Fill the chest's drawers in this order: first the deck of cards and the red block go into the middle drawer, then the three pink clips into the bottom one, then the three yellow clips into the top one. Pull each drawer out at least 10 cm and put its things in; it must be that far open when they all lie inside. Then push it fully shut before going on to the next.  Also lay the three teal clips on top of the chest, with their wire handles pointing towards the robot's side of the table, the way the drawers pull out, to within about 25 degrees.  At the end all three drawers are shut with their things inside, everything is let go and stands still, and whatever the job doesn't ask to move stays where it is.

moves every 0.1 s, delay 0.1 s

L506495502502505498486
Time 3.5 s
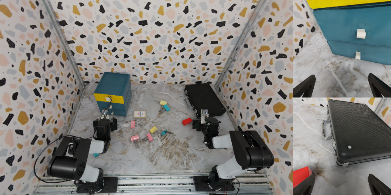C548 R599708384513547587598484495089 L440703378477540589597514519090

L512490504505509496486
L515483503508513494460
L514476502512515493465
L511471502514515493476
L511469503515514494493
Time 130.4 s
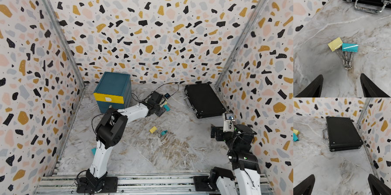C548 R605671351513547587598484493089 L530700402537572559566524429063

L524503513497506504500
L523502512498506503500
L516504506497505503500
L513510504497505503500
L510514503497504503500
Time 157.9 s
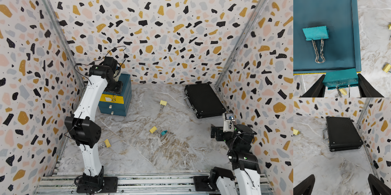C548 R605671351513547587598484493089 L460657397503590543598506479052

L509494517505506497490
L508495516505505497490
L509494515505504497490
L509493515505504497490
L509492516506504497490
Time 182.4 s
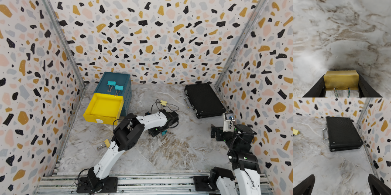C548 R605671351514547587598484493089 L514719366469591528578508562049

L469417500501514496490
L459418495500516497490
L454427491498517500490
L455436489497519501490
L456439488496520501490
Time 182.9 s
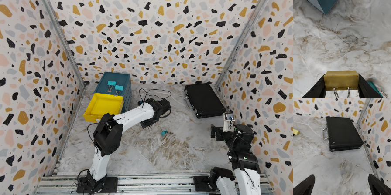C548 R605671351514547587598484493089 L500690367477591534588504548049

L458439490497520499490
L461437492499521497490
L460440498500523495490
L461441504502525493490
L462452510503525494490
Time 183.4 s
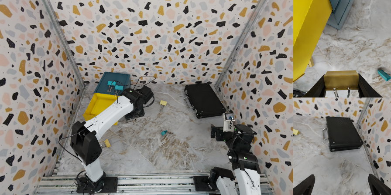C548 R605671351514547587598484493089 L480670366486593535596504529049

L466462512503525495490
L471471513503525496490
L485478509503521496490
L485478511505520496490
L480476513506519496490
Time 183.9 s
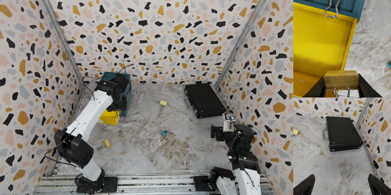C548 R605671351514547587598484493089 L465665370494594532600504508049

L473474517508520496490
L477474517509516496490
L482475518510516496490
L485475520510514496490
L486475523511513496490
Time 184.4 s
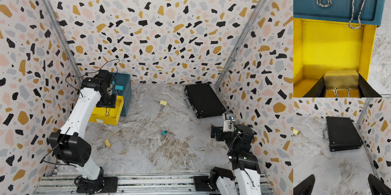C548 R605671351514547587598484493089 L452662374500594533600502493049

L487478523510510497490
L492486519508508497490
L496490517507506497490
L497491515507505497490
L498491515508504497490
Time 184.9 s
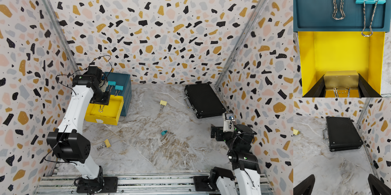C548 R605671351514547587598484493089 L444661378502594534599503487049

L499490515508503497490
L502493512507502497490
L504496510506502497490
L506499508505502496490
L506497507506501496490
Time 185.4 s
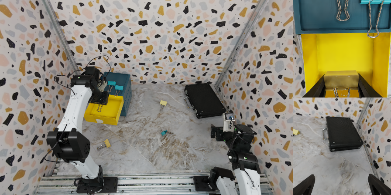C548 R605671351514547587598484493089 L443663379502594534599503485049

L505493508507501496490
L505489509508501497490
L505485509508501497490
L505485509508501497490
L505485508508501497490
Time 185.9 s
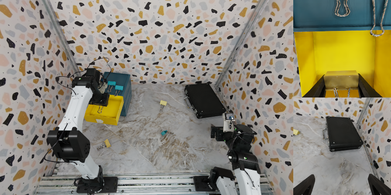C548 R605671351514547587598484493089 L443665379503594533599502485049

L505485508508501497490
L505485508508501497490
L505485508508501497490
L505485508508501497490
L505486507507500497490
L503487505506500498490
L502489503505500499490
L502490503504500499490
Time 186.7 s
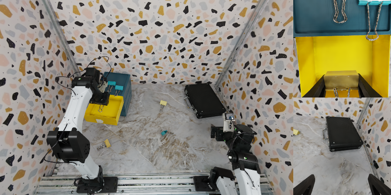C548 R605671351514547587598484493089 L444664381505593537599501485049

L501491502503500499490
L501491502503500499490
L501491502503500499490
L501492501503500500490
L501492501
L500492501
L500492501
L500492501
L500492501
L500492501
L500492501
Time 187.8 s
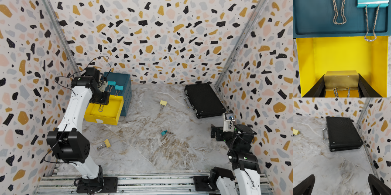C548 R605671351514547587598484493089 L444663381506592538599500484049

L500494502
L500497502
hold
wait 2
L501505505503501500490
L501509510505502500490
